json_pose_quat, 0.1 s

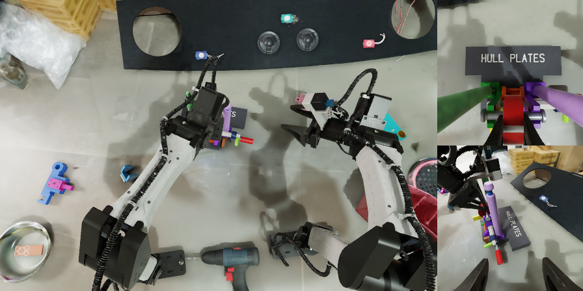R 330 -214 224, 57 75 -35, 79 -61 -1, 59. L 382 5 146, 48 -16 -86, -33 -94 -1, 20. Camera 87 17 829, 30 -5 -95, -15 -99 0
{"right": {"position": [0.330, -0.214, 0.224], "rotation": [0.257, -0.738, -0.359, -0.510], "gripper": 0.059}, "left": {"position": [0.382, 0.005, 0.146], "rotation": [0.039, 0.952, -0.162, 0.258], "gripper": 0.020}}

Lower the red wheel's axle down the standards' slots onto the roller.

{"right": {"position": [0.329, -0.213, 0.225], "gripper": 0.060}, "left": {"position": [0.381, 0.006, 0.140], "rotation": [0.038, 0.953, -0.162, 0.253], "gripper": 0.000}}
